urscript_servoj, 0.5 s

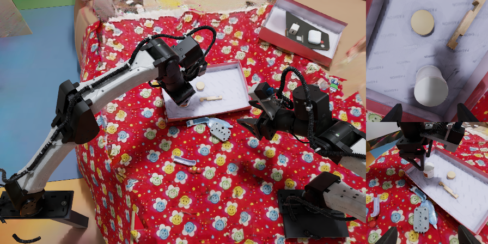R joints 34 48 34 -19 -18 -10, 210 -202 182, 48 71 -52, 82 -57 -2, 66. L joints -52 145 142 -74 0 0, 325 -18 85, 13 -18 -98, -80 -61 0, 62. Camera -152 -13 894, 43 -2 -90, -1 -100 1
servoj([0.6006, 0.8328, 0.5917, -0.3354, -0.3165, -0.1773]) # right
rq_move(77) # right
servoj([-0.9161, 2.5343, 2.4817, -1.2973, 0.0036, -0.0011]) # left
rq_move(88) # left

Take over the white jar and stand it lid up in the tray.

rq_move(75) # right
servoj([-0.9171, 2.2646, 2.3350, -1.4240, 0.0033, -0.0020]) # left
rq_move(85) # left
